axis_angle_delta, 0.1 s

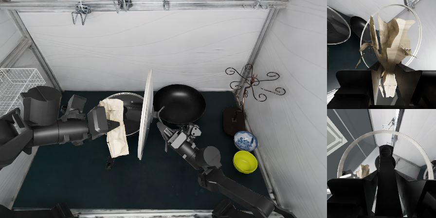R 240 -62 362, 55 73 41, 56 4 -83, 26. L 174 68 454, 44 -75 -49, -25 -63 74, 19. Camera -136 -66 890, 65 -2 -76, -2 -100 0

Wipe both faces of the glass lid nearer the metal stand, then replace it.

right position: 1.4 -0.2 0.1; rotation: -0.66 -0.32 -0.67 8.1; gripper: 0.0
left position: 0.7 1.3 0.1; rotation: 0.29 -0.91 0.31 3.4; gripper: 0.0
